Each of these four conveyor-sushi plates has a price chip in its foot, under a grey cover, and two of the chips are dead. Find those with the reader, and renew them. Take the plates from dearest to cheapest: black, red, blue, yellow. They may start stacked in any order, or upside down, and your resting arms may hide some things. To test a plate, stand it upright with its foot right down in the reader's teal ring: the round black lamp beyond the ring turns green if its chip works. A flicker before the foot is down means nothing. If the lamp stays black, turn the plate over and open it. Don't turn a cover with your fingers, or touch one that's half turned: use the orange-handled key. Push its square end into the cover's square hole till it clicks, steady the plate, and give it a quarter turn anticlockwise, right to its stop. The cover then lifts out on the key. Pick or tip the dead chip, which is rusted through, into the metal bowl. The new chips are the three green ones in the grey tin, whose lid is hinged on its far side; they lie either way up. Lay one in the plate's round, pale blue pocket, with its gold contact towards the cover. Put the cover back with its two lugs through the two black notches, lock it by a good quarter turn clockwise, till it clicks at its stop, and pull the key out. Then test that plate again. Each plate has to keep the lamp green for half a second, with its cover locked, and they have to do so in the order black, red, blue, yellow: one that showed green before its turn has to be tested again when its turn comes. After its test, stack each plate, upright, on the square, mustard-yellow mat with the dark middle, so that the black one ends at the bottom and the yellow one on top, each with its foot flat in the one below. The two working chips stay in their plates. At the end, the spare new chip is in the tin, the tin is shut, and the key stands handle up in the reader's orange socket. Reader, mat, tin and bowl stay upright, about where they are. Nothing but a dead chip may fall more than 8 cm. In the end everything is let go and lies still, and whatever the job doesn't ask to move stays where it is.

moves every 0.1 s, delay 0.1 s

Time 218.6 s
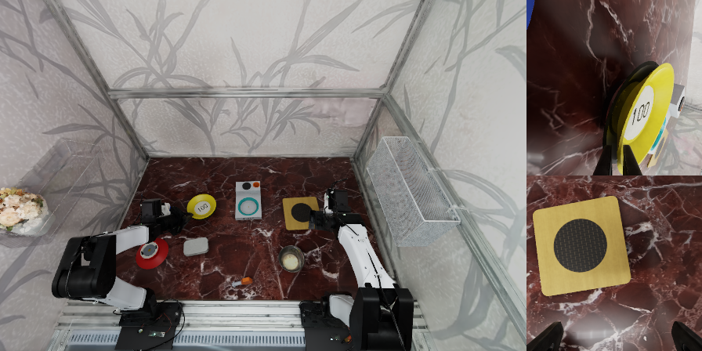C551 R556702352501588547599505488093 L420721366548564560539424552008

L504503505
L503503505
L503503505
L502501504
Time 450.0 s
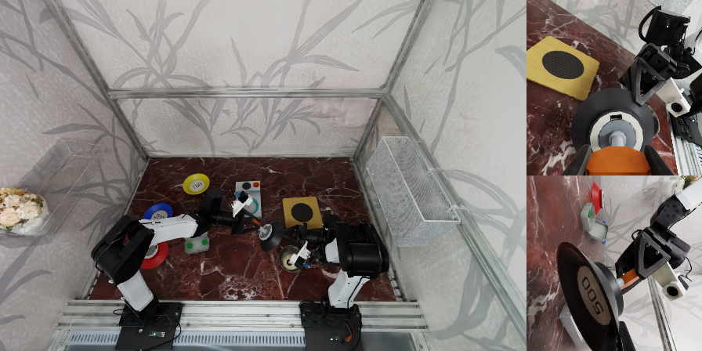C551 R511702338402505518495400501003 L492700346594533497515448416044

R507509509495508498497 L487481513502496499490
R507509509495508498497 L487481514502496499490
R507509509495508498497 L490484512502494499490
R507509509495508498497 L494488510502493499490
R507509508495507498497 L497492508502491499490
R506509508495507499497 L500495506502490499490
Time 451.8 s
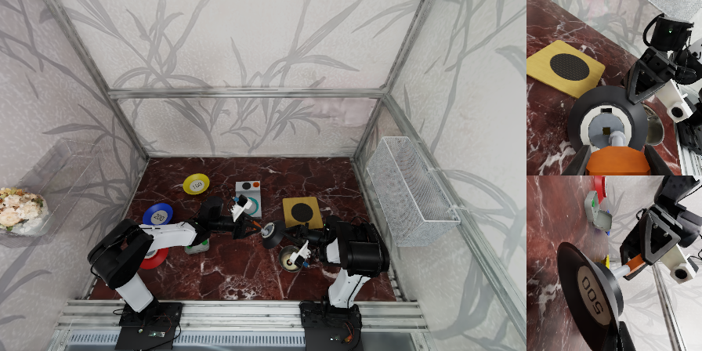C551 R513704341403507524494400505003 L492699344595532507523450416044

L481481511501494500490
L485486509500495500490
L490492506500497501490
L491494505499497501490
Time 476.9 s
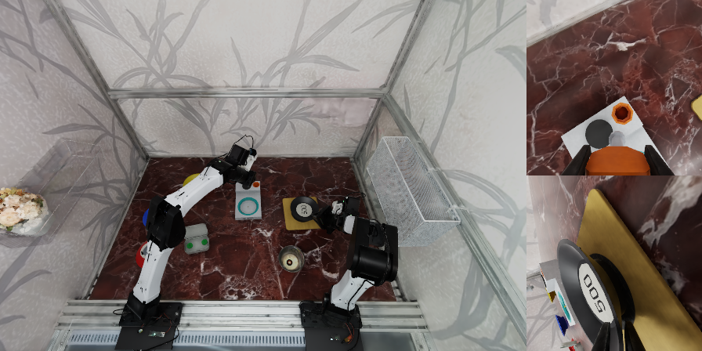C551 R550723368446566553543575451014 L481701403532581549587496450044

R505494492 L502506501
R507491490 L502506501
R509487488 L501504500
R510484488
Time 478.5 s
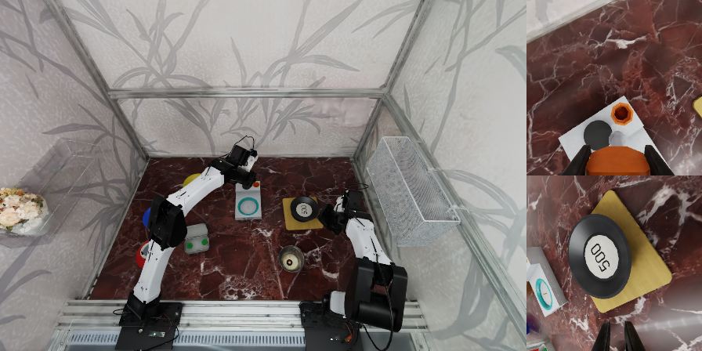C551 R554707357472583548569553451014 L481702403531582548587496450044

R510491488497503479500
R510491491498503483500
R512491492499504484500
R511490491500504483500
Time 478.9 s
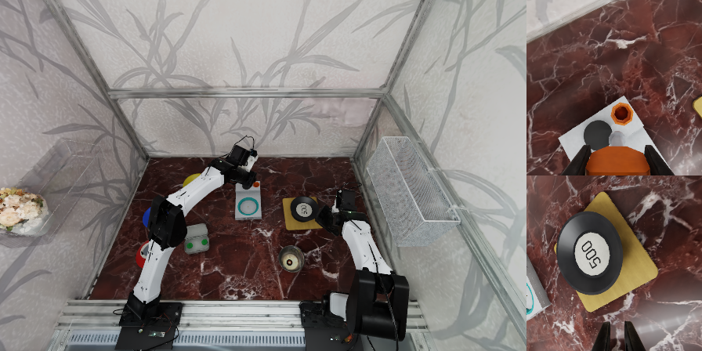C551 R554706354484587547577540451014 L481702403531582548587496450044

R509488491500503482500
R509488490501503482500
R511492491499504486500
R511494493499505490500
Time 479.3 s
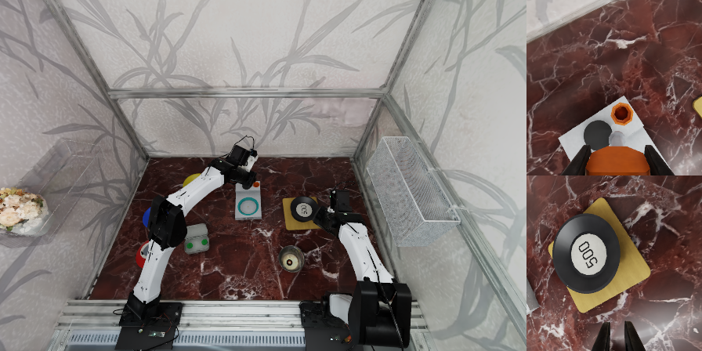C551 R553703353494587548582532453014 L481702403531582548587496450044

R511496494498505493500
R509496495499504494500
R507496495499504495500
R507496496499504495500
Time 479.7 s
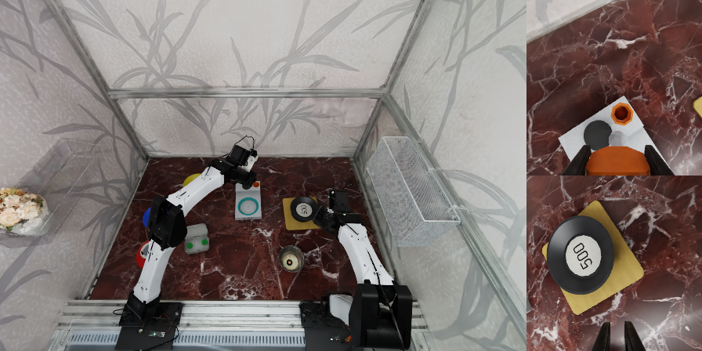C551 R555704352496588548582530452014 L481702403531582548587496450044

R506495497500503496500
R504495498500502498500
R502496500
R501497501
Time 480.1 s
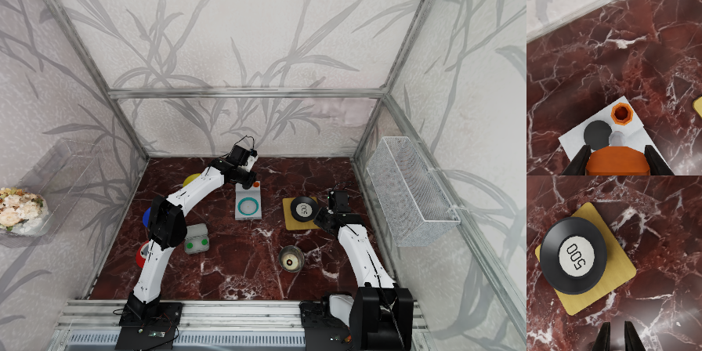C551 R556703351500588547582527450014 L481702403531582548587496450044

hold
hold
hold
L505502505
L509504510
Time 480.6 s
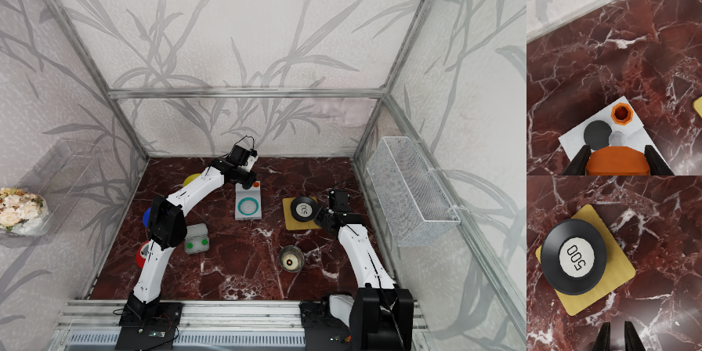C551 R556702351501588547582526449014 L482702403532582548587496450044

L513507514
L513514513
L509519507496500503490
L506520501496500503490
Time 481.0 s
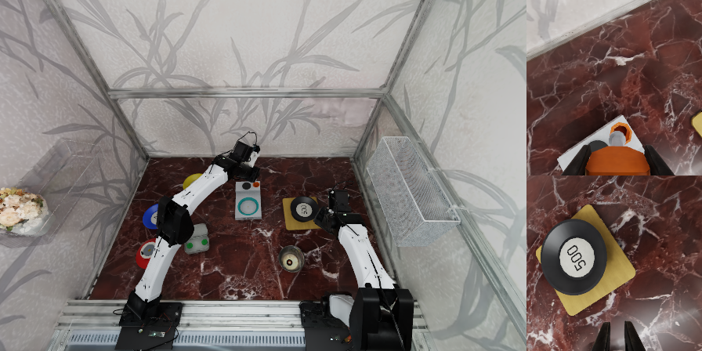C551 R556702351501588547582526449014 L486702410533580551586496450044

L502519496496500503490
L501517495497499503490
L500515497498499502490
L500514497498499502490
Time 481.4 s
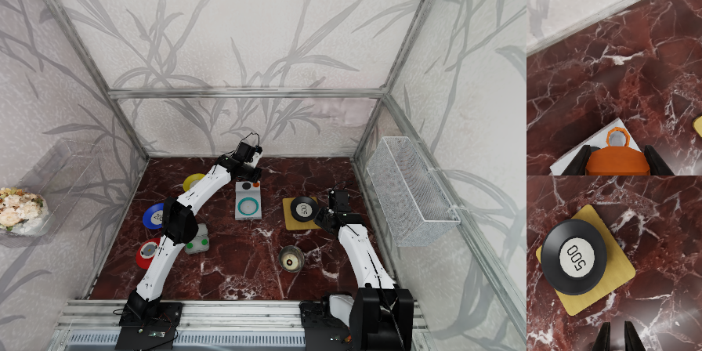C551 R556702352501588547582527449014 L487704409533581549586496449044

L499516497497499502490
L500515499
L500516499
L500518499
L499519498
L499519498
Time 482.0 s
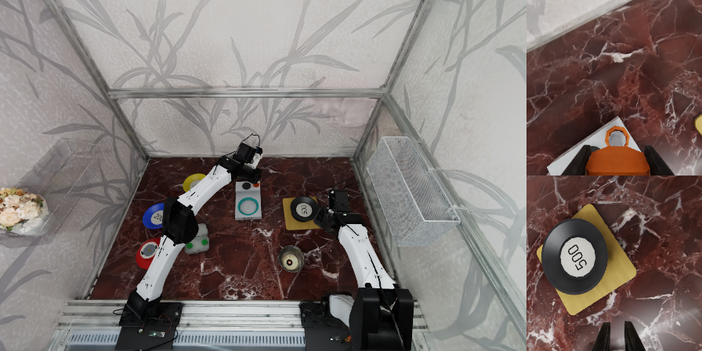C551 R556702352500588547582527450014 L487706409532582548586496449044

L499516498
L500510499
L500509499
L500507499
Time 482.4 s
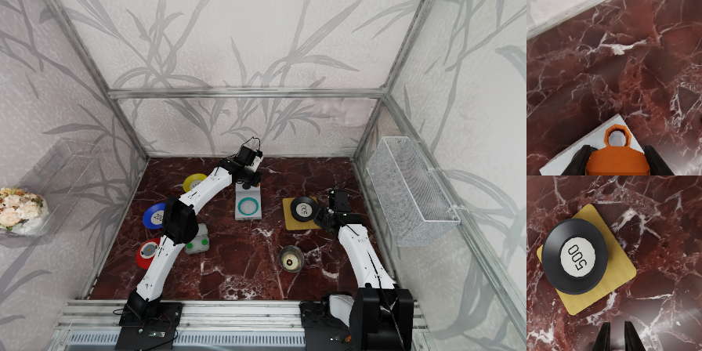C551 R556702352500588547582527450014 L487711408531583546586496449044

L500504499
L500503499502499499490
L500503499
L500500499
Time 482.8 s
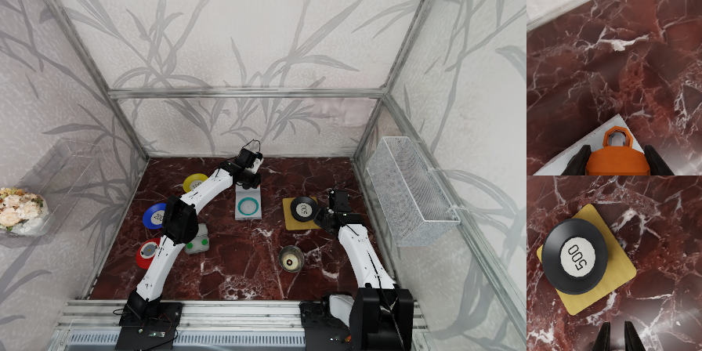C551 R556702352500588547582527450014 L487714408532583547586496449044

L500497499
L500499499502499499490
L499501499
L499503499503499499490
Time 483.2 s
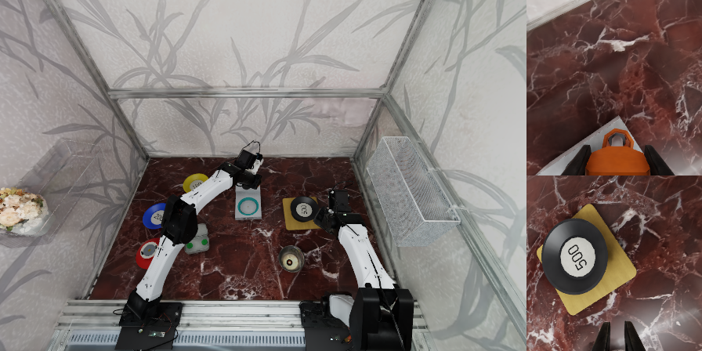C551 R556702352500588547582527450014 L487714409532582548586496449044

L500503499
L500502499
L500502500
L500502500
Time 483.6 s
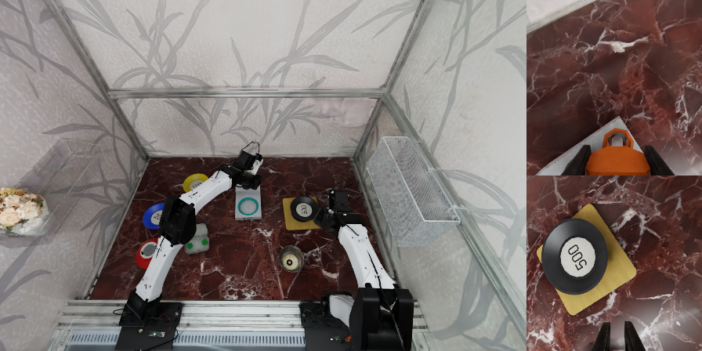C551 R556702352500588547582527450014 L487714408533581549586496449044

L500502500
L500502499
L500502500
L500502500
L500502500
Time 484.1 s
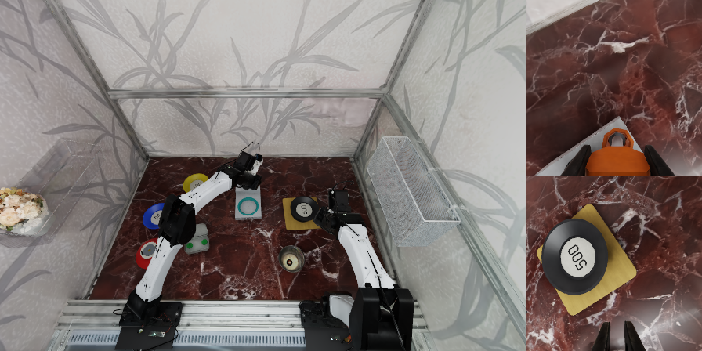C551 R556702352500588547582527450014 L487714408532580550586496449044

L500502500
L500502500
L500502500499500500514
L500502500499500500512
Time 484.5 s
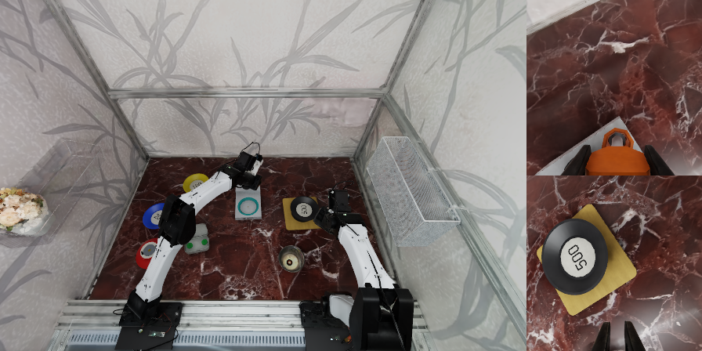C551 R556702352500588547582527450014 L487714408532580550586497450049

L500502500499500500511
L499503499
L499503499
L499503499
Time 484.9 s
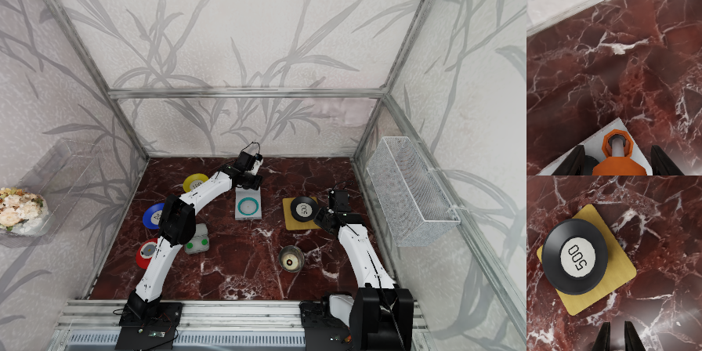C551 R556702352500588547582527450014 L487714409533580550586496450055

L498500497499500500509
L496496495499500500509
L493488489499500501505
L490477485499500502500
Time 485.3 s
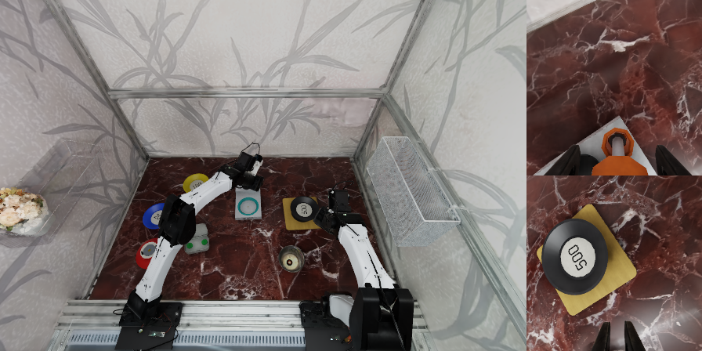C551 R556702352500588547582527450014 L486717407531582548586497450063

L489463483
L489451482502501501500
L482455479502503503500
L474467475501504506500
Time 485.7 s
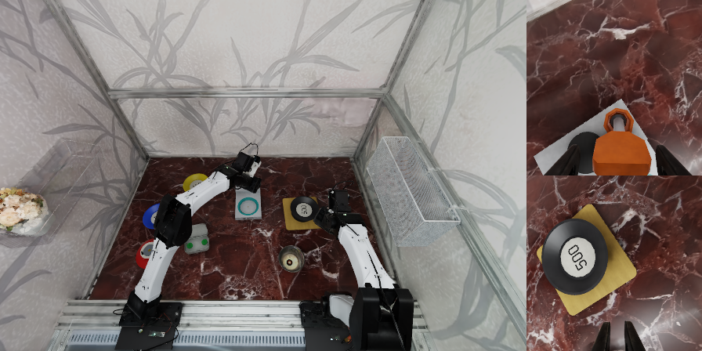C551 R556702352500588547582527450014 L483709403531582548586497450063

L465480471499506510505
L460485470498507512505
L457484472499507512500
L454481474499506512500
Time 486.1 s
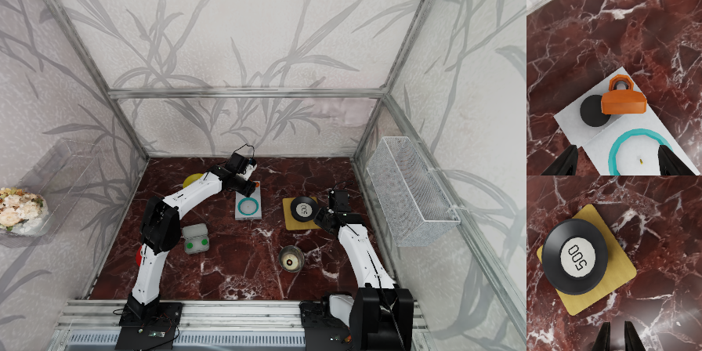C551 R556702352500588547582527450014 L475708393526587543583503444067

L453480474500507512500
L455480473500507512500
L466484479500506509500
L466486478499506510507
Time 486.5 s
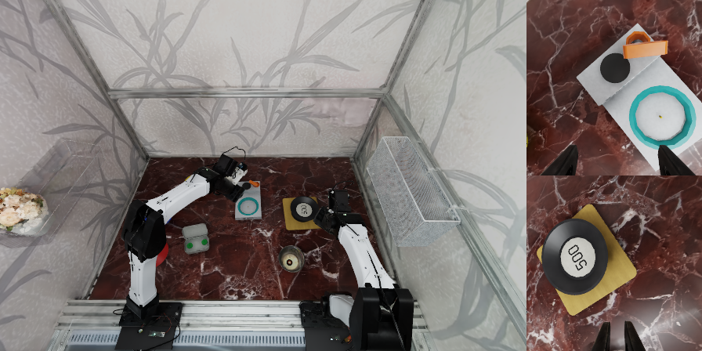C551 R556702352500588547582527450014 L462704386519590540579510440067

L463488476499506511507
L456490470498507512500
L464488477499505510500
L465486478498506508500
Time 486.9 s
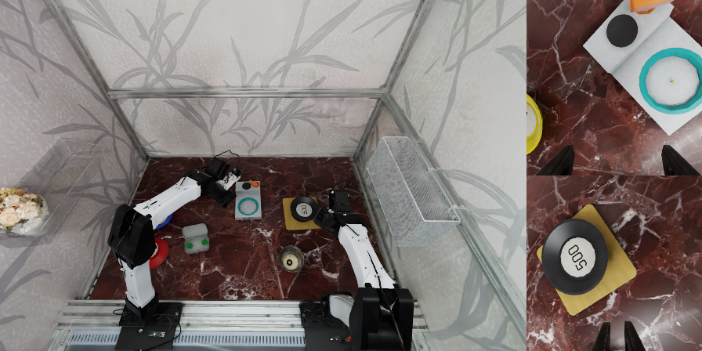C551 R556702352500588547582527450014 L452703379512592537574516435073

L464489476497507507500
L457493469494508508500
L466492475496507506500
L468491475496508506507
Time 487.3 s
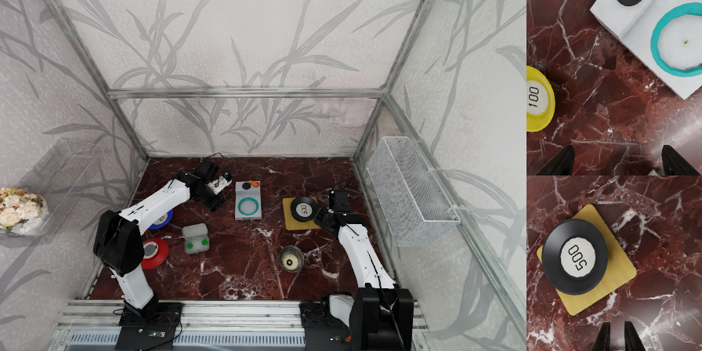C551 R556702352500588547582527450014 L441702374508594534570519431075

L467494472495509506507
L460496466493509507500
L469494472494507505500
L470494472494508504510
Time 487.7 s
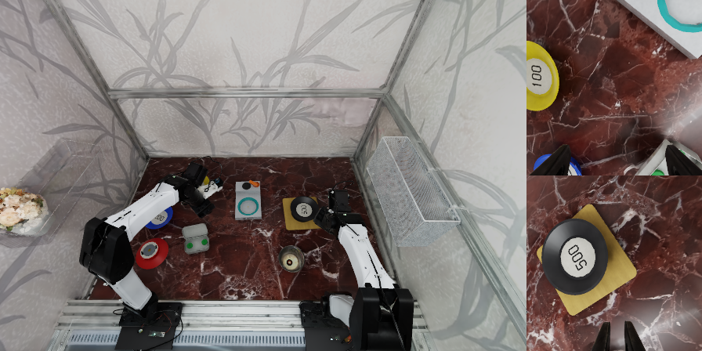C551 R556702352500588547582527450014 L432702368504595529566520427080

L469496470493509504510
L462499464492510506505
L471497471494508504500
L473497470494509504500
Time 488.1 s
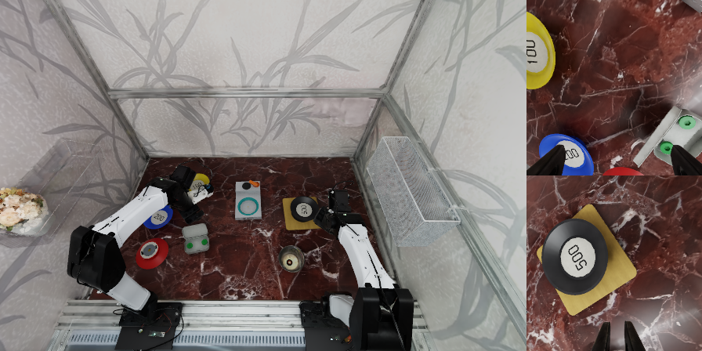C551 R556702352500588547582527450014 L422702361501597524559519422089

L470499469493510504500
L463502464491510504500
L472500470493508503500
L474501469493510501500
